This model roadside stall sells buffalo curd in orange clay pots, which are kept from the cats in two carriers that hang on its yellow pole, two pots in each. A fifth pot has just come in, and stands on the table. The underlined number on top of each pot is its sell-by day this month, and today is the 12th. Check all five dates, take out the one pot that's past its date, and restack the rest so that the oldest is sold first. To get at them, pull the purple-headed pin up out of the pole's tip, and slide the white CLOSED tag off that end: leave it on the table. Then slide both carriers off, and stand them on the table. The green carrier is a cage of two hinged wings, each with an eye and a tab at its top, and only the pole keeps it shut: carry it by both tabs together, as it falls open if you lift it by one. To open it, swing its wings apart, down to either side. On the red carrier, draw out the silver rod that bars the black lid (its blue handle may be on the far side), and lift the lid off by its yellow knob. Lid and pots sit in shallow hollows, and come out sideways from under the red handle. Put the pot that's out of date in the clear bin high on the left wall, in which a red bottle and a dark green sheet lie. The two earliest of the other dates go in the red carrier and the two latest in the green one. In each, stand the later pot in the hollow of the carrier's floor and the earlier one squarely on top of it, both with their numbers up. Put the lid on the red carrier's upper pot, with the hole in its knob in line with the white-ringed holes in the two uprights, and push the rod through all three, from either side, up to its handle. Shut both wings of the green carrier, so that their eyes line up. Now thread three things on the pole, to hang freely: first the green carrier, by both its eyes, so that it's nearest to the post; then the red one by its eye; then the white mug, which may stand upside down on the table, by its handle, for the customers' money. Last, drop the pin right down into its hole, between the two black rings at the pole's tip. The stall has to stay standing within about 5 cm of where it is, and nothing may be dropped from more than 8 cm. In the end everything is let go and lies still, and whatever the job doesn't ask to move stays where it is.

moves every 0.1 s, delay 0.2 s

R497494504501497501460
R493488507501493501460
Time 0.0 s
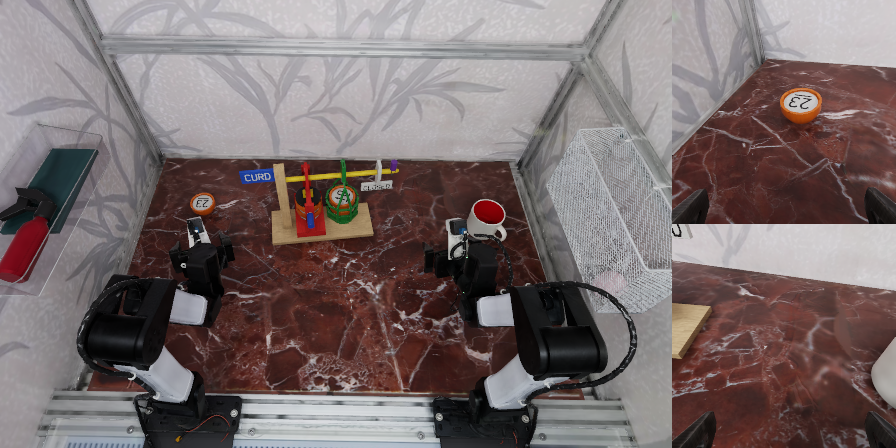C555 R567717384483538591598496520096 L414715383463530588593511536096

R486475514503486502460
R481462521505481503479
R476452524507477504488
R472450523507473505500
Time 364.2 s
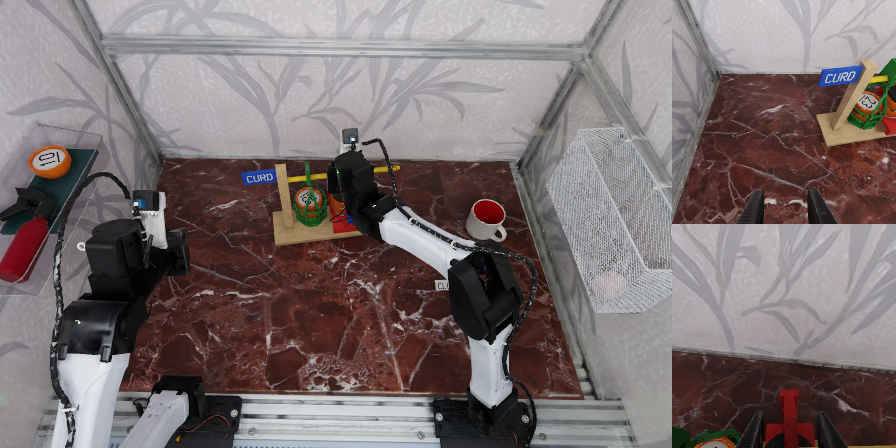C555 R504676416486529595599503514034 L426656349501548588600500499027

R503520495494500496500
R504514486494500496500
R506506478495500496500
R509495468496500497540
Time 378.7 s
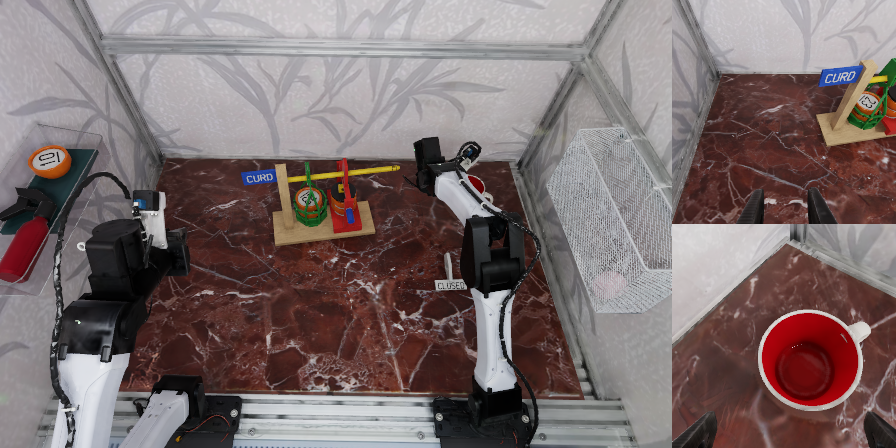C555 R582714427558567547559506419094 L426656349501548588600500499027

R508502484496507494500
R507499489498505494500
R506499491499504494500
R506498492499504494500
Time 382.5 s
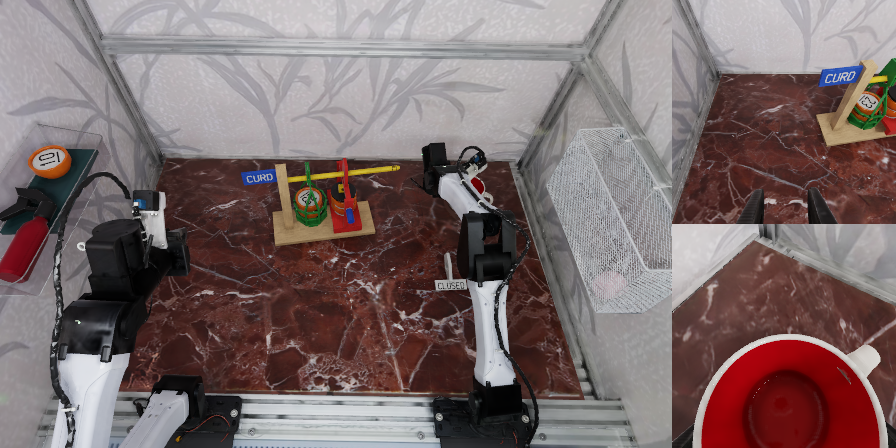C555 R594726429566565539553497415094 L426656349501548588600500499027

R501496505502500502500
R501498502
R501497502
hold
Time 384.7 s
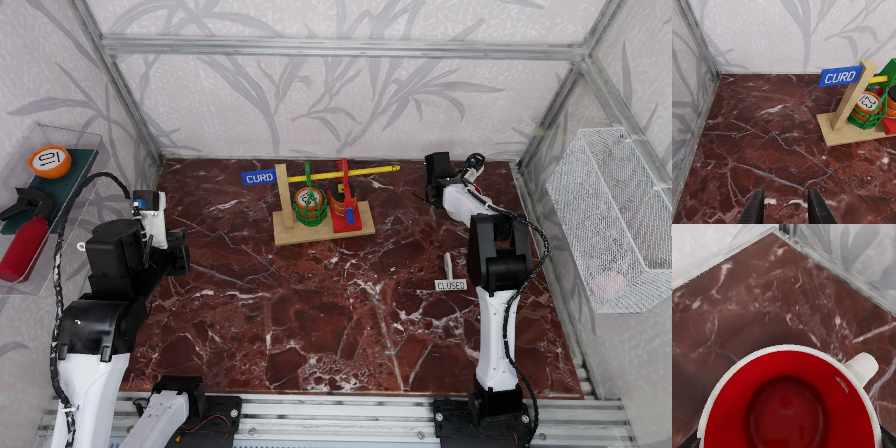C555 R590724422558564551571490430085 L426656349501548588600500499027

R477439512525474490490
R477437512526474490490
R476435511526474490490
R475434510527473491490
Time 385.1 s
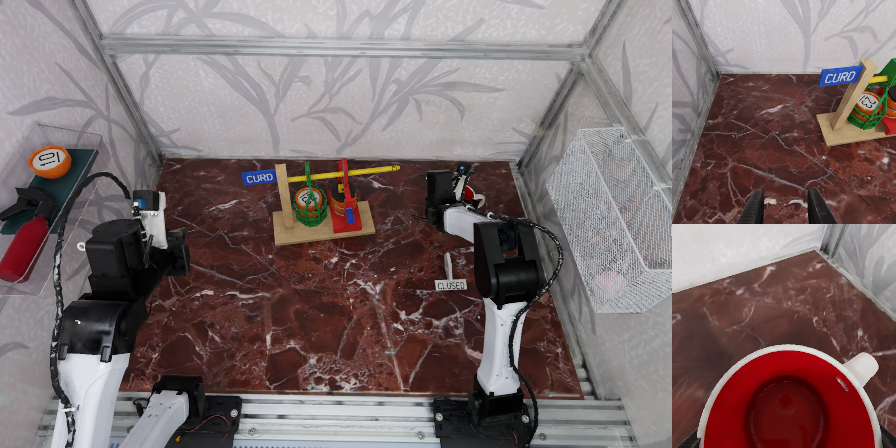C555 R585723420548555568586488450085 L426656349501548588600500499027

R475433509527473491490
R475431508528473491490
R476430507528473491490
R481430509526480494490
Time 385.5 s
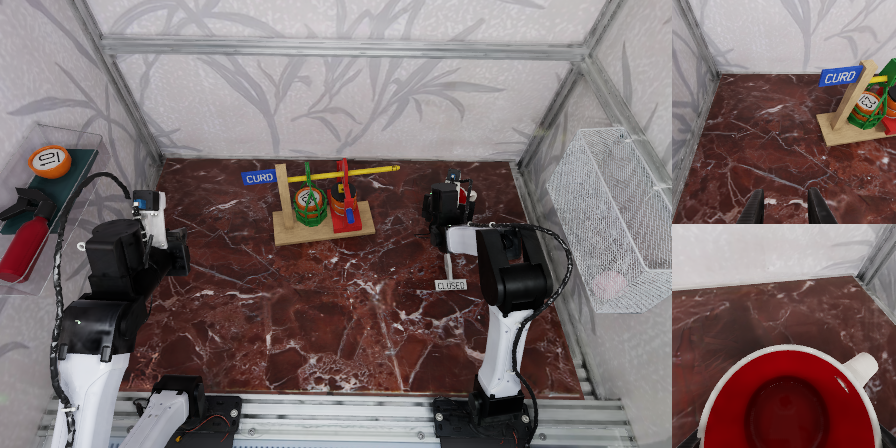C555 R578722419531548582595483473085 L426656349501548588600500499027

R483429508527480495490
R484427506528479494490
R483428502528476493490
R481428500528474492490
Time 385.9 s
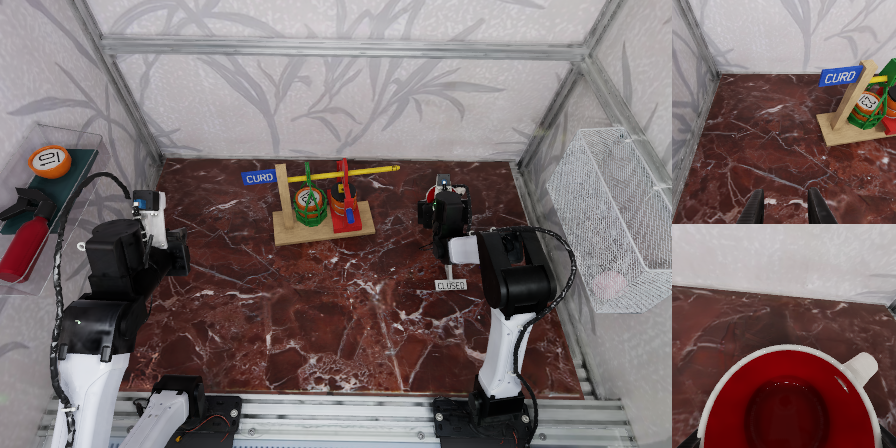C555 R573721418515541590598479493085 L426656349501548588600500499027

R484429503527480495490
R481428501528479495490
R479427500528477494490
R477428496529474492490
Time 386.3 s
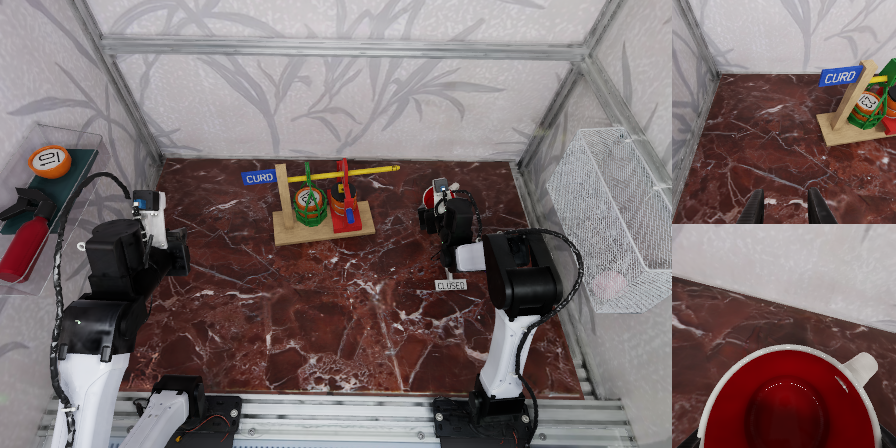C555 R570719417499536593596475511085 L426656349501548588600500499027

R477428494529472492490
R476428493530471491490
R479430495528478494490
R478431493528478493490
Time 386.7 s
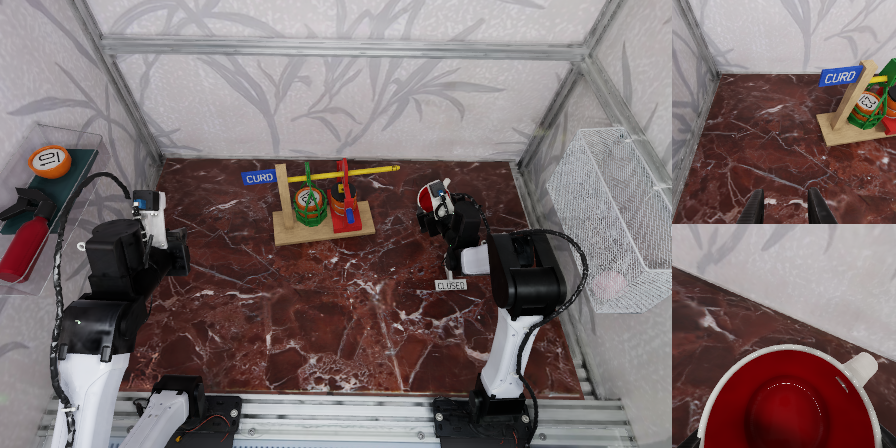C555 R565716416479530593590469531085 L426656349501548588600500499027

R477434490527476492490
R475435487527473491490
R475434486528471491490
R474433486529470491490
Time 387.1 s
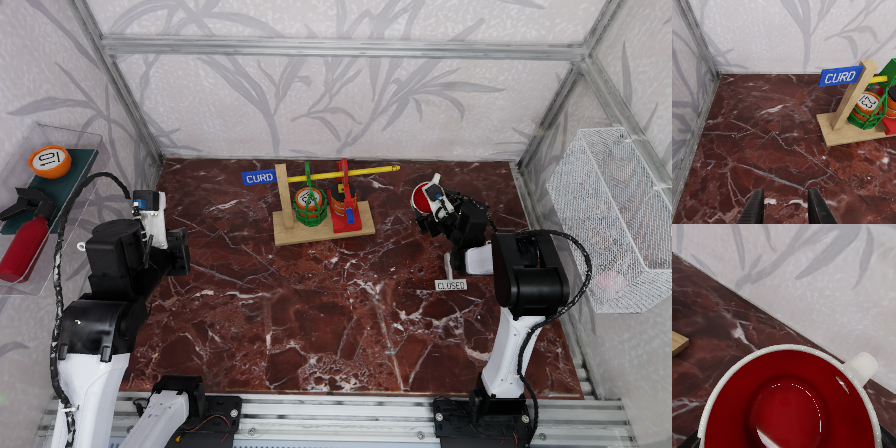C555 R560714414462525589580462546085 L426656349501548588600500499027

R472432486529470490490
R470433487529472491490
R470438486526476492490
R476444487523481494490
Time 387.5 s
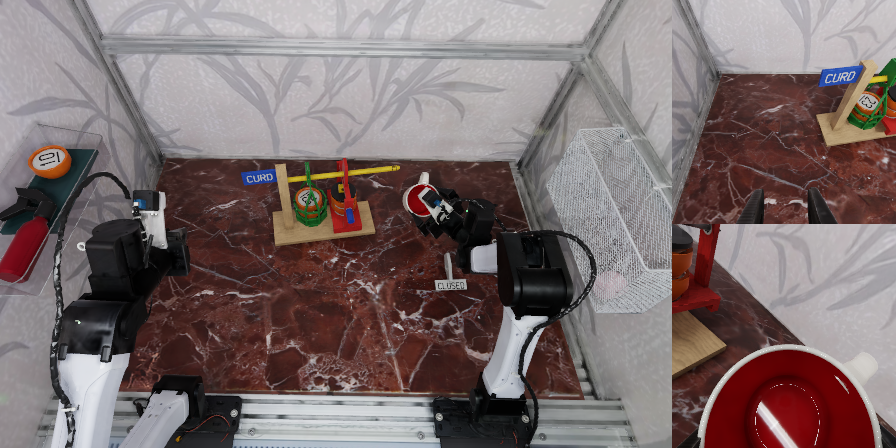C555 R554709411442520579565452560085 L426656349501548588600500499027

R479449489520487496490
R481451492519491498490
R481451494518493499490
R480451494518494499490
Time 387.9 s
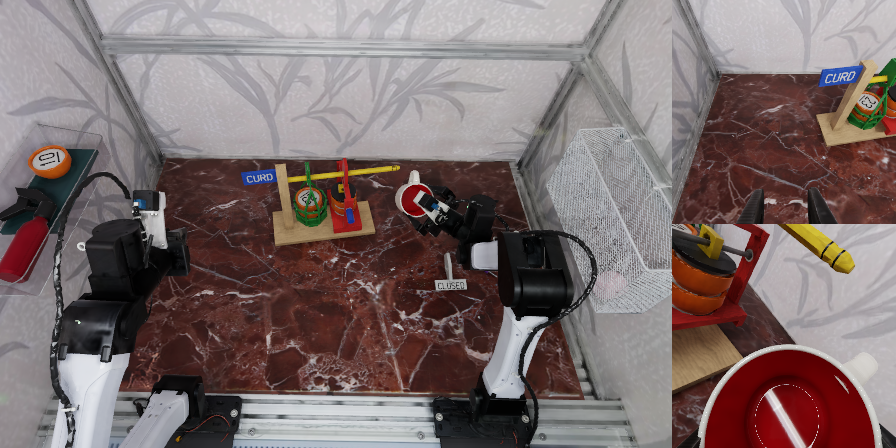C555 R550708409434519573556447564085 L426656349501548588600500499027

R482451495518495499490
R484452495517496500490
R486452496517497500490
R490452497517498500490
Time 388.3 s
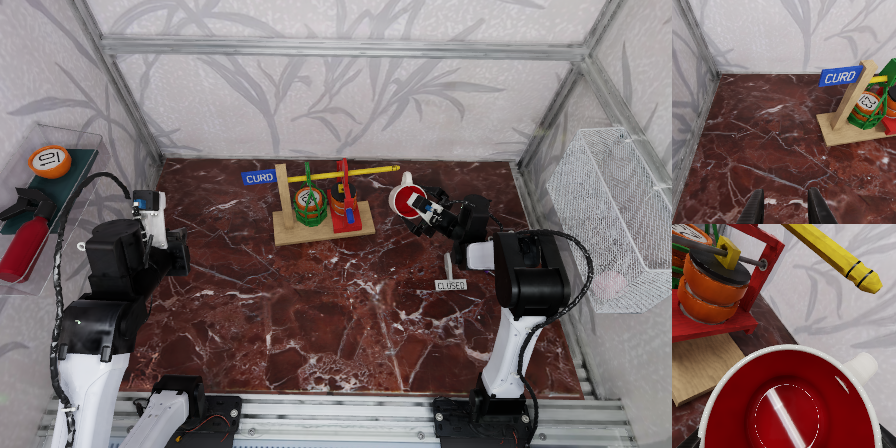C555 R545708408432519570553447566085 L426656349501548588600500499027

R493452497517498500490
R495452498517498500490
R495452498517498500490
R495452498517498500490
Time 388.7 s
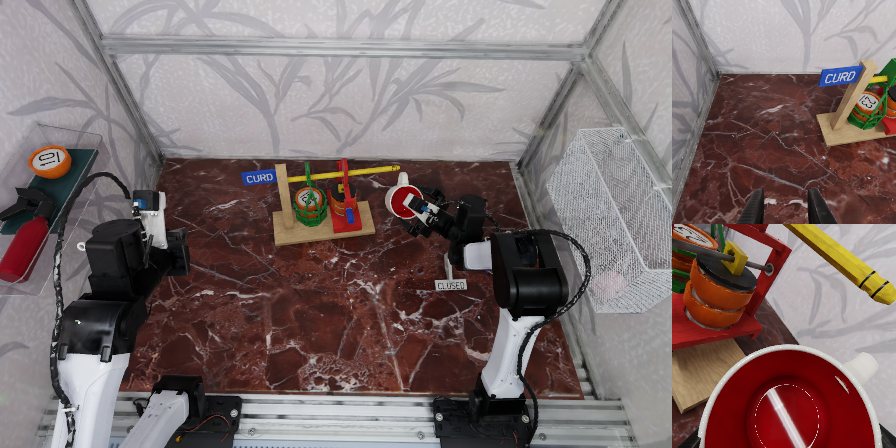C555 R544708408431519570553446566085 L426656349501548588600500499027

R495452498517498501490
R496455498516498501490
R497464498514498501490
R498478498509499500490
R498491498505499500490
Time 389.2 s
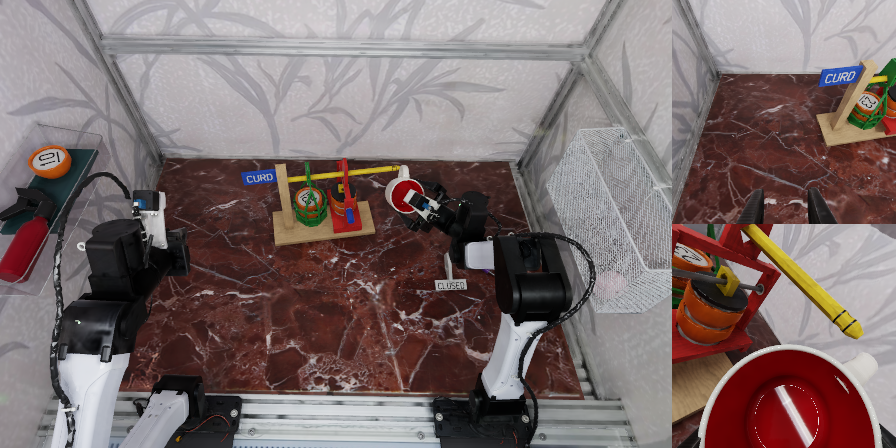C555 R543698408431511571552439560085 L426656349501548588600500499027

hold
R499503499
R500505499
R500505499
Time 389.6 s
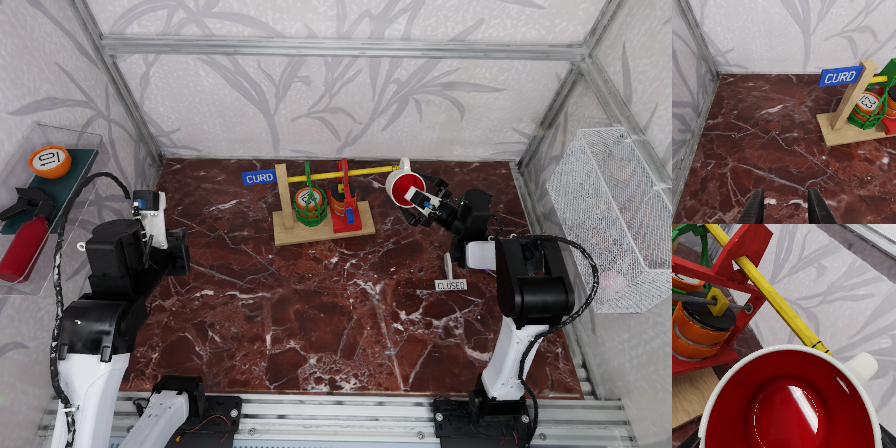C555 R542695408430507571552436557085 L426656349501548588600500499027

R500505499
R500505500
R500504500
R500503500
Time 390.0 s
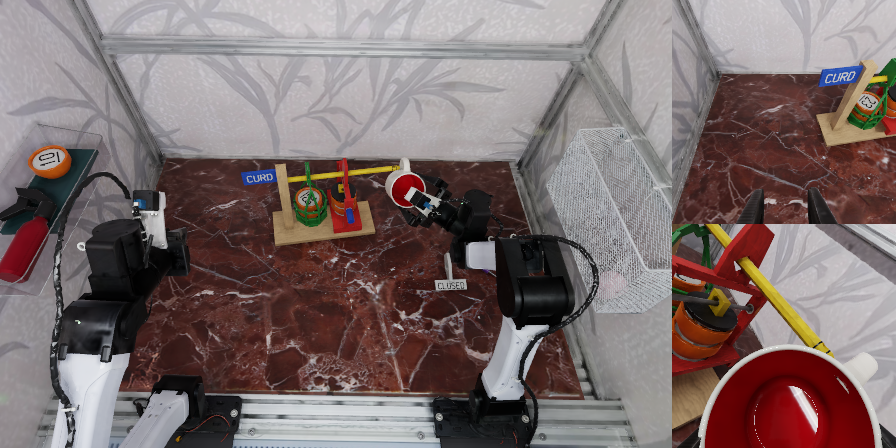C555 R542695407430507571552436557085 L426656349501548588600500499027

R501503500
R500503501
R497503500499499500490
R493503499
R490502499499498500490
R489503499
R492502500499498500490
R494503501
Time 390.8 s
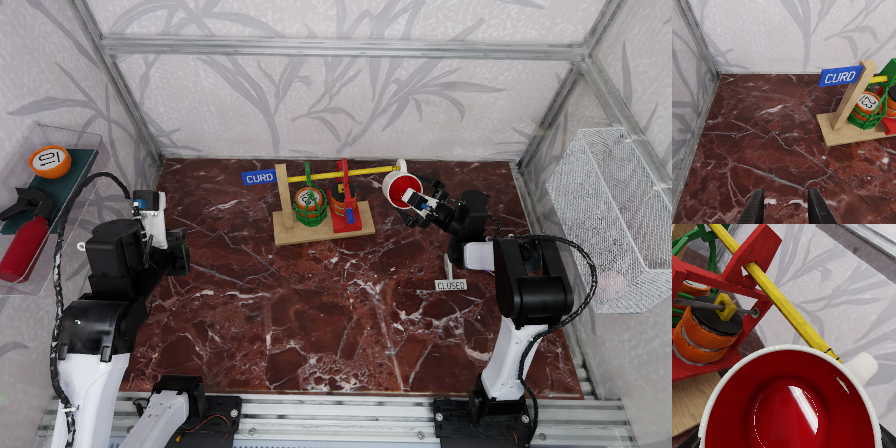C555 R539695406428507569550436559085 L426656349501548588600500499027

R495502501499499500490
R494502501
R496502502
R498502503
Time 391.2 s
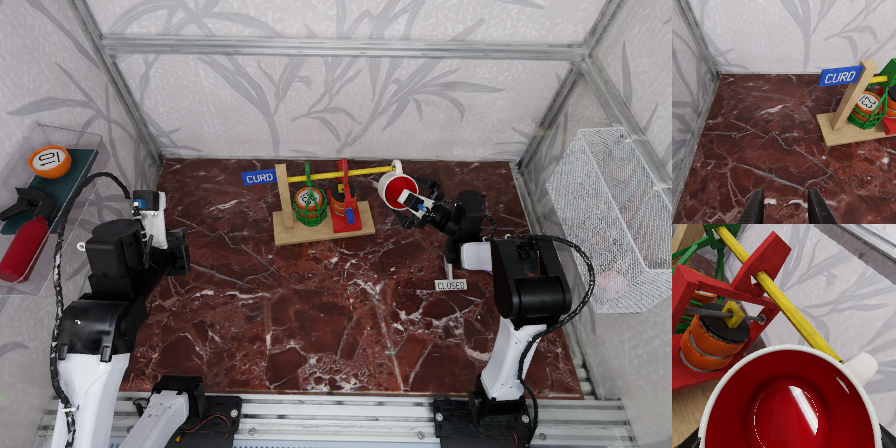C555 R537695406427507568549436560085 L426656349501548588600500499027

R501502503
R501502504
R501503504
R501503504
R501502504
R501502504
R501502503
R501502503
R501502503
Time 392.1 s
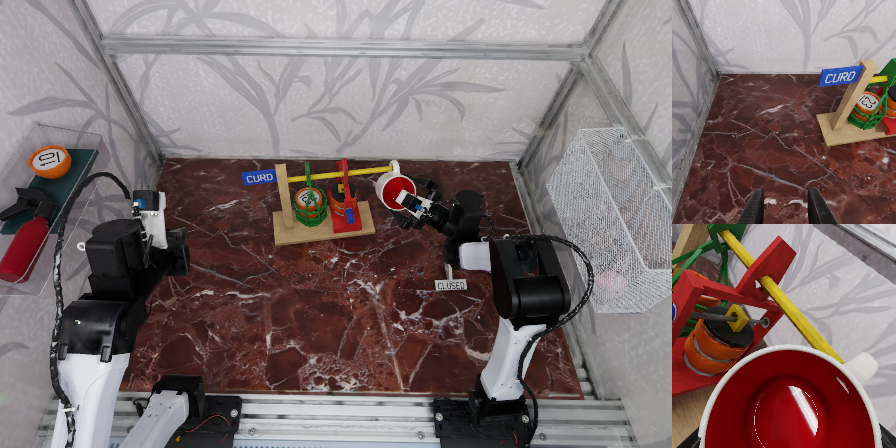C555 R536695406427508568549436560085 L426656349501548588600500499027

R501502502
hold
hold
hold
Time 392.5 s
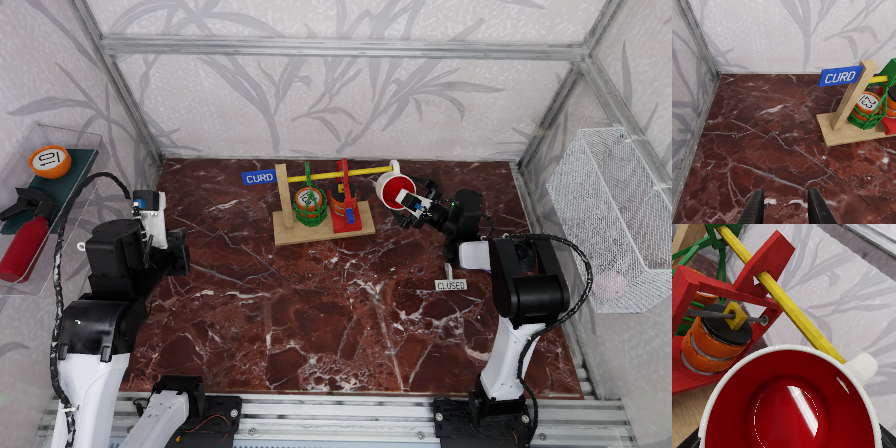C555 R536696406427508568549437560085 L426656349501548588600500499027

hold
R494500499500499499490
R490500498
R486500497500499498490
R487500497
R490500497
R492499498
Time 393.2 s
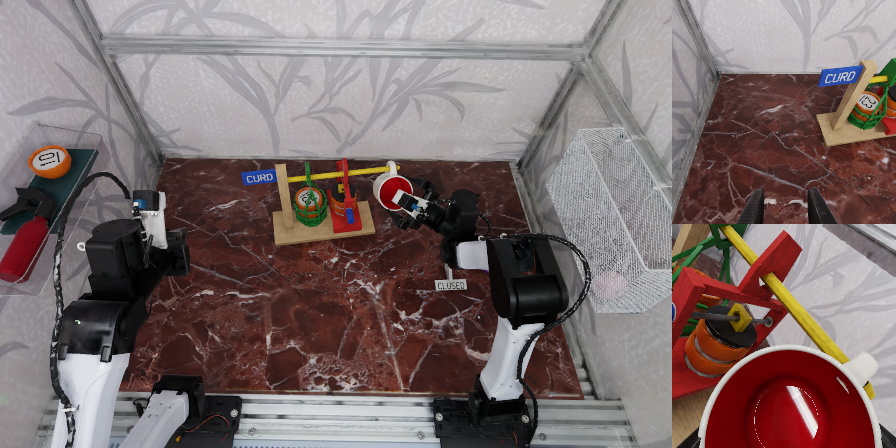C555 R533697406427510567548437561085 L426656349501548588600500499027

R493499499500501499490
R493502498
R493504498
R495504498
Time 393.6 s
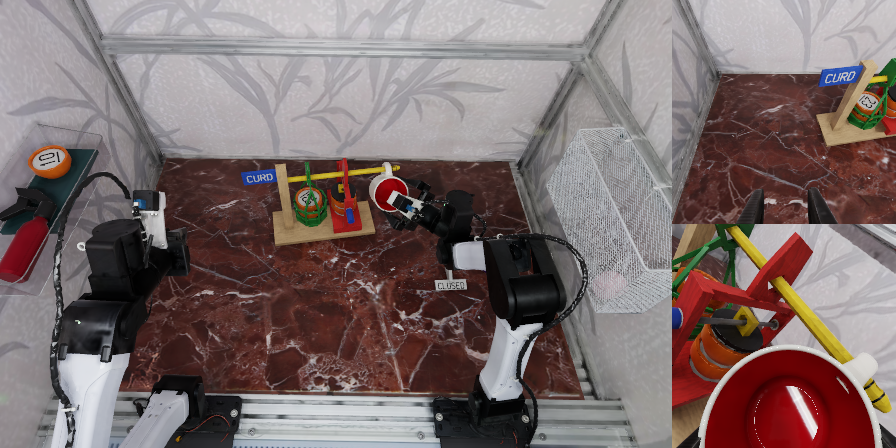C555 R532697406427510568548436561085 L426656349501548588600500499027

R496504498
R497504497
R497504497
R497504497
